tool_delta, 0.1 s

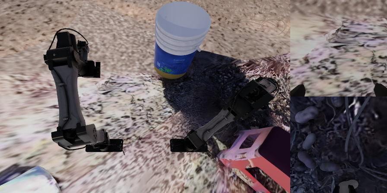R 566 846 385, 0 100 0, -28 0 -96, 13. L -254 576 434, 1 89 45, 100 -1 1, 92. Camera 859, 1 88 47, 100 -1 0

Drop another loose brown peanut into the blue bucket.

R494494448511509498497 L500500500
